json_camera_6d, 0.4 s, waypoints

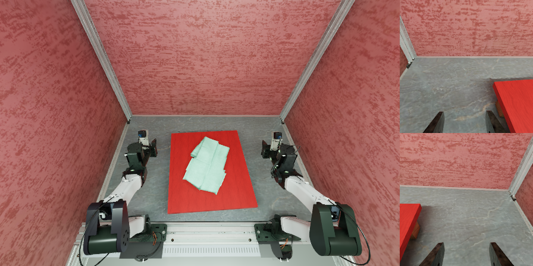R 363 50 869, 1 -56 83, 100 -4 -4, 48. L -259 43 864, 5 -56 83, 100 1 -5, 48. Camera 887, 1 -63 -78
{"right": {"position": [0.363, 0.050, 0.869], "rotation": [-0.056, -0.825, -0.563, 0.998, -0.039, -0.041], "gripper": 0.048}, "left": {"position": [-0.259, 0.043, 0.864], "rotation": [-0.014, -0.826, -0.563, 0.999, 0.014, -0.046], "gripper": 0.048}}

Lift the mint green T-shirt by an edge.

{"right": {"position": [0.290, 0.069, 0.791], "rotation": [-0.333, -0.855, -0.397, 0.834, -0.463, 0.299], "gripper": 0.039}, "left": {"position": [-0.186, 0.067, 0.785], "rotation": [0.304, -0.868, -0.392, 0.842, 0.438, -0.316], "gripper": 0.040}}
